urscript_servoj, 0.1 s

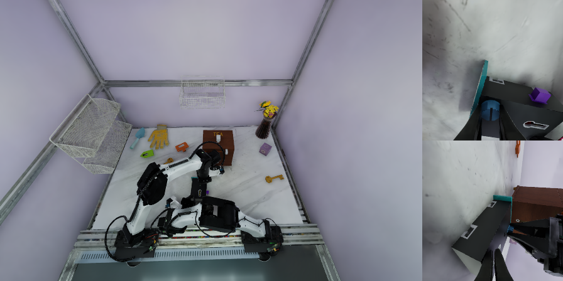R joints 84 132 87 -65 65 22, 185 43 51, 88 -24 -42, 40 -10 91, 1. L joints -50 127 104 -68 -2 27, 277 -18 56, 2 2 -100, -97 -23 -2, 19. Camera -109 -49 904, 63 -2 -78, -3 -100 0
servoj([1.4718, 2.3043, 1.5247, -1.1324, 1.1287, 0.3811]) # right
rq_move(251) # right
servoj([-0.8710, 2.2094, 1.8079, -1.1801, -0.0344, 0.4674]) # left
rq_move(204) # left

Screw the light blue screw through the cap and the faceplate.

servoj([1.4753, 2.3404, 1.5115, -1.0856, 1.0448, 0.3767]) # right
rq_move(249) # right
servoj([-0.8735, 2.2032, 1.7979, -1.1744, -0.0178, 0.8304]) # left
rq_move(255) # left
